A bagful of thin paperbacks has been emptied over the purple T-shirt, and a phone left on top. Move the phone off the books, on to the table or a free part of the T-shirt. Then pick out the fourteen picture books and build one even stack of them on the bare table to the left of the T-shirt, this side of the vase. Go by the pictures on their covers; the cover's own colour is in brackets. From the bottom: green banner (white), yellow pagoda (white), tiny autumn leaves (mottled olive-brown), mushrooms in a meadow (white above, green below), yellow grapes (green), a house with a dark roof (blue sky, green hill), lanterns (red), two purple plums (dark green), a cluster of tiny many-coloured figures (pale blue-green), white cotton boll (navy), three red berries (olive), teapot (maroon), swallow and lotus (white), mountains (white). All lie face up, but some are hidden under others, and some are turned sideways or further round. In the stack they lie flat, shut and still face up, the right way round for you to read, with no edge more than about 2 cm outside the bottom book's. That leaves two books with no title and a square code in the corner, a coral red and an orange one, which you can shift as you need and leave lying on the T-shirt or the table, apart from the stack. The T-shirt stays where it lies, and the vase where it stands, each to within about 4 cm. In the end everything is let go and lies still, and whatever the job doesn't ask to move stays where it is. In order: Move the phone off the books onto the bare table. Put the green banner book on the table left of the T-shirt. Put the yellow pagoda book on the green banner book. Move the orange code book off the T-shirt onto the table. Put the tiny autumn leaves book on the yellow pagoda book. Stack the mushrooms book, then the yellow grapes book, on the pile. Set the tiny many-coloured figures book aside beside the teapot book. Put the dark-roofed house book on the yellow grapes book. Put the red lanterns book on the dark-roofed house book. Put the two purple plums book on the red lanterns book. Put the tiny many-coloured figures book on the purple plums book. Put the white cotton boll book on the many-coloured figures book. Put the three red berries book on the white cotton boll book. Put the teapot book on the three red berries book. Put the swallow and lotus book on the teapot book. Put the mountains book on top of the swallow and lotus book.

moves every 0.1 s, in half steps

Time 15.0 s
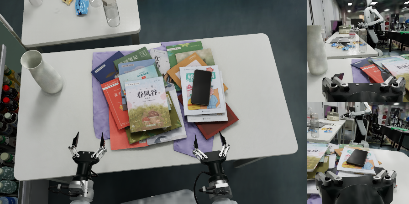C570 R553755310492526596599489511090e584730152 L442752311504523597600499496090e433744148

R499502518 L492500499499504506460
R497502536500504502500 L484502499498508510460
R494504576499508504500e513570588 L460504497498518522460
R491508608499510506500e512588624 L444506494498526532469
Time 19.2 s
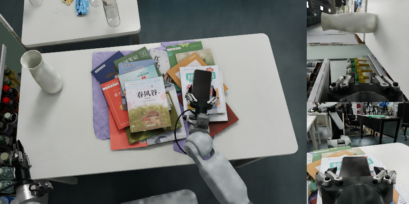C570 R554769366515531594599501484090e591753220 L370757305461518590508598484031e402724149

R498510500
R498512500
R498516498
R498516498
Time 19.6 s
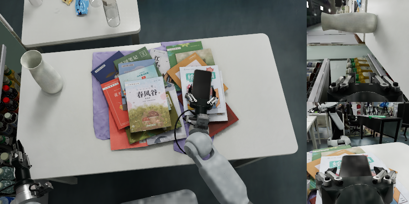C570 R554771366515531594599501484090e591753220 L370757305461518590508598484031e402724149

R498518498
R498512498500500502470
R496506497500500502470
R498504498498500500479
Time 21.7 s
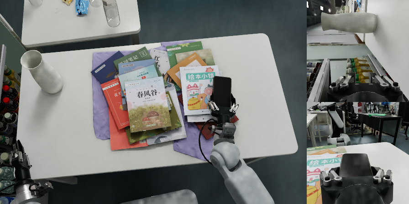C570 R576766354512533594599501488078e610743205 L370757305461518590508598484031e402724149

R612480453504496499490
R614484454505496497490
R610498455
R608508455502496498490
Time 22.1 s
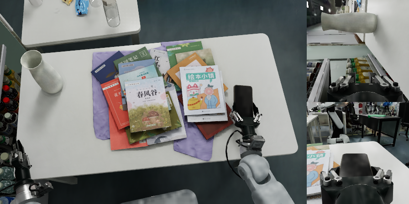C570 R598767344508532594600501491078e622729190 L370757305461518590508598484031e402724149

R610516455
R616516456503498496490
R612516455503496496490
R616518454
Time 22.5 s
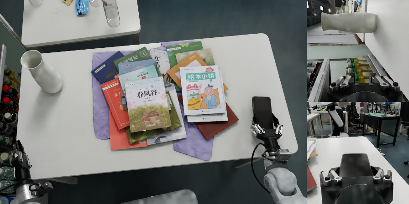C570 R619773333505532595600501495078e627718179 L370757305461518590508598484031e402724149

R580526472e498488479
R543536489502500498490
R512528502
R506518509
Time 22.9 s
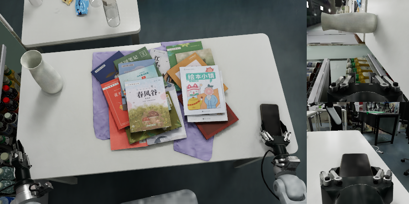C570 R627782329505533594600500495078e626717177 L370757305461518590508598484031e402724149

R500506512
R498498510
R499498506
R499496506
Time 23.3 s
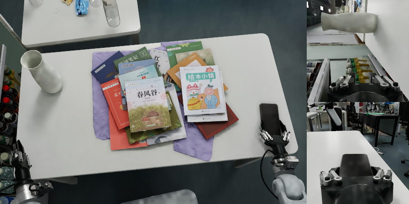C570 R627783330505531595600500495078e626719178 L370757305461518590508598484031e402724149

R497496506
R497498504
R497498504
R499498504
R500498502
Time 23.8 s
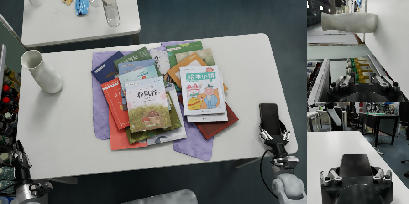C570 R627783331505531595600500495078e626719178 L370757305461518590508598484031e402724149

hold
hold
R500498502500500500514
R500498502500500500513
R500496502500500498510
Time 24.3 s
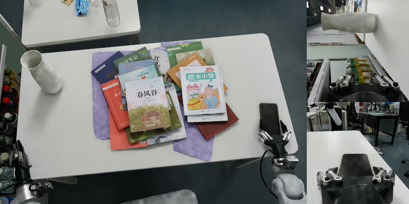C570 R627783331505531595600500495087e626719178 L370757305461518590508598484031e402724149

hold
hold
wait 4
R500492498
R501486496
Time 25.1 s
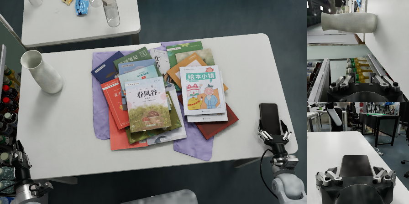C570 R627781331505531595600499495089e626718178 L370757305461518590508598484031e402724149

R501468492
R502456490
R500446490
R500444488
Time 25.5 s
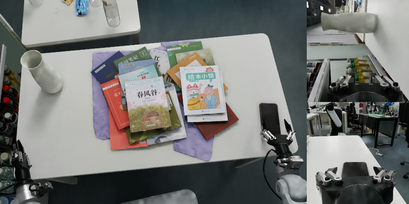C570 R627773329505531595600499495089e627714175 L370757305461518590508598484031e402724149

R487464494504484489460
R473484501508470477460
R478502500509468471460
R476506496509468471471
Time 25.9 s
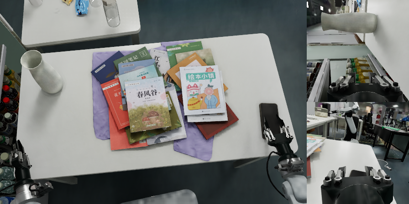C570 R621768329490525596597482515042e631709177 L370757305461518590508598484031e402724149

R476506496509468473483
R476504498509468471492
R476506500511468472500
R474504499511468472500
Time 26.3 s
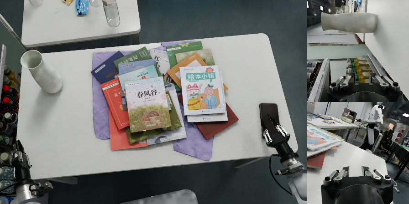C570 R614768329471521593585461535030e635706182 L370757305461518590508598484031e402724149

R473502501513470472500
R471498503513470472500e504508523
R471500503514472470500e502512521
R473496505518474471500
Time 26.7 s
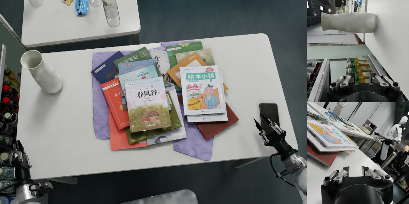C570 R606767330455519587564439547030e637706187 L370757305461518590508598484031e402724149

R469496504518474471500
R469498504516474468500
R467494504518474467500
R466494506518476467500
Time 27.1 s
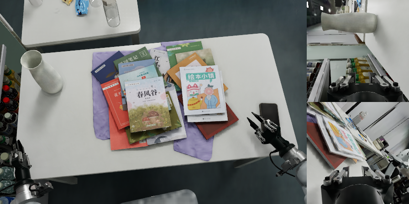C570 R599766330443521579537420548030e638707191 L370757305461518590508598484031e402724149

R464496506518480467500
R460492505518480467500
R457490504518480467500
R458488507519482463500e515474519
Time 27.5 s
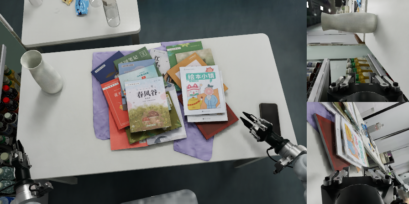C570 R591766331438527574508409540030e638707194 L370757305461518590508598484031e402724149

R458488507517486464500e521464520
R453494500512484466500
R460510497509488471500
R469518501508490477500
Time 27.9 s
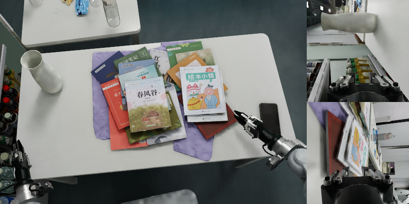C570 R583766332439535571482407531030e641703197 L370757305461518590508598484031e402724149

R478518498505494485500
R487512502504496491500
R494506499e504492509
Re505490507
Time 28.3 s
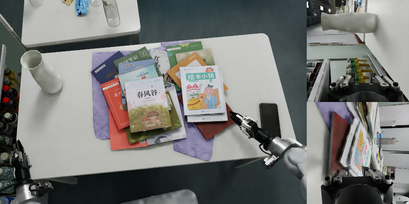C570 R580768332439537570475407527030e641702199 L370757305461518590508598484031e402724149

R504504499
R502506498
R504504499
R504504499
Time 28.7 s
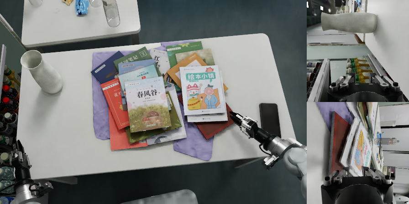C570 R580768332439537570475407528030e642702199 L370757305461518590508598484031e402724149

R504502501
hold
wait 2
R495508503507502507500
R489516506514502513500
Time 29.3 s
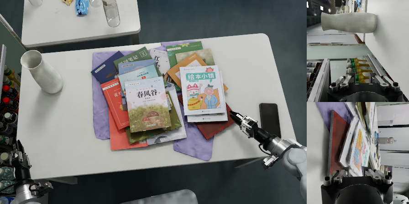C570 R580769333438532572478405524030e641704199 L370757305461518590508598484031e402724149

R489526506514502515500
R488522510514500515500
R487514516509500508500
R487508518
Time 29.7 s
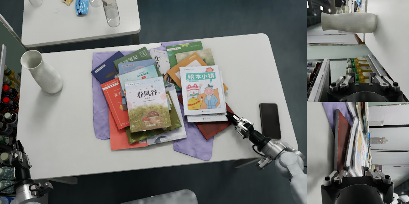C570 R577772334436522574486403517030e637713200 L370757305461518590508598484031e402724149

R486498520
R492500511e502498513
R492500509e504496511
R490500510
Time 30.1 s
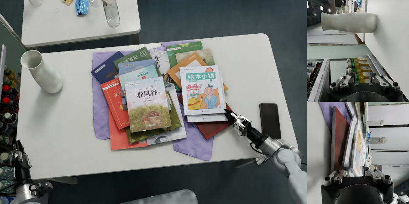C570 R576772337436522574486402517030e637714203 L370757305461518590508598484031e402724149

R490500512
R490500512
R490500510
R495500507500500500470
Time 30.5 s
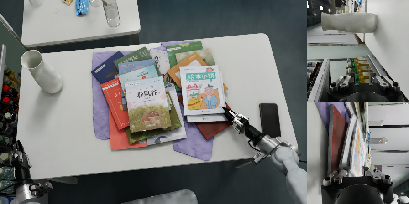C570 R574772339436522574485403517024e636715204 L370757305461518590508598484031e402724149

R497500504500500500470
R498500502500500500481
R498500500500500500494
R498500500500500500494
R498500500500500500494
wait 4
R498494500502500502494
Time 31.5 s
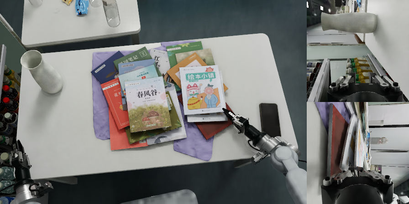C570 R574772339436522574485403517007e636715204 L370757305461518590508598484031e402724149

R500488500504500503494
R500470500507500505494
R500456500509500508494
R500452498510500510495
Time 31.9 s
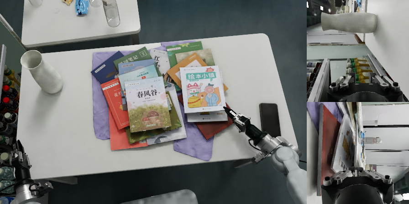C570 R574766339436516575489401512005e636715203 L370757305461518590508598484031e402724149

R500448498512500510495
R453450489507498507495
R404454479
R376456467502492502495
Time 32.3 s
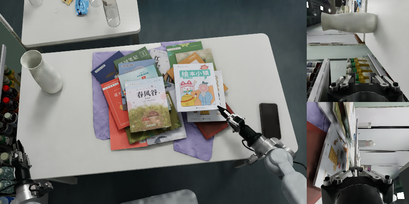C570 R562758337435512575492401509005e635716201 L370757305461518590508598484031e402724149

R374464465502492502496e494512499
R375474469502494500496
R372478469502492502495
R374480469502492502495
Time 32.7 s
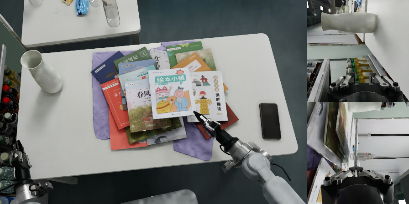C570 R538756330432513572491401509005e632721201 L370757305461518590508598484031e402724149

R375482471502494502496
R373482471502494502496
R374482469502492502496
R375482469502492502496
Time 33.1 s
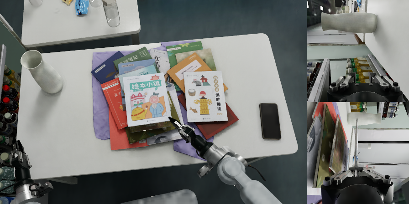C570 R513755324429514569489401509005e623732204 L370757305461518590508598484031e402724149

R377486472502494502496
R375488471502494502496
R375490469500494502496
R377494470500494502495
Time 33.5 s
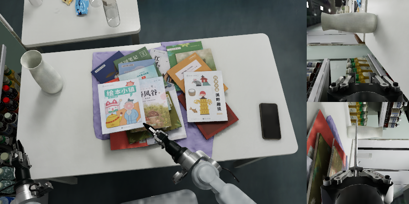C570 R491756319427515567489401510005e612742207 L370757305461518590508598484031e402724149

R377496470502494502496
R379510472500494502496
R381518472500494502496
R383524473500494500496
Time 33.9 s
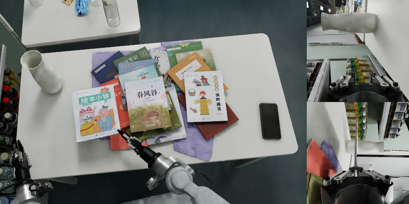C570 R463758312424514564489401509005e594752212 L370757305461518590508598484031e402724149

R381526472
R387526473500494500496
R391526474498494500496e436516541
R414524482e453508546
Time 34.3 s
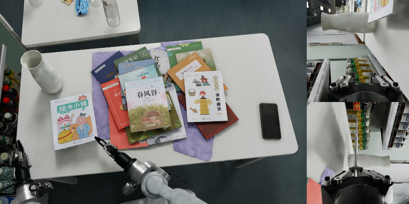C570 R443763307423515562488401510005e580757216 L370757305461518590508598484031e402724149

R428518483502496500496
R453514487
R472510495
R488502500e503496529
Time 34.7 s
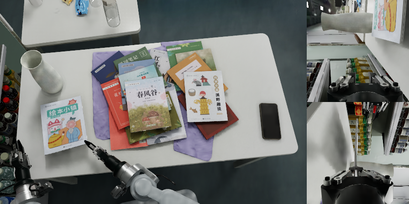C570 R433766304422516560488401510005e573758220 L370757305461518590508598484031e402724149

R496498501e509496528
R500496502
hold
hold
R501498504
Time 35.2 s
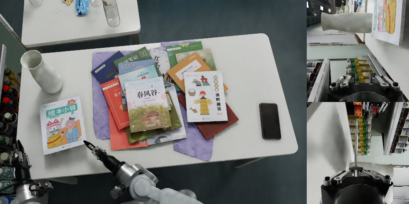C570 R432766304422515560488401509005e574757223 L370757305461518590508598484031e402724149

hold
hold
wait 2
R500506500500498498496
R500512500
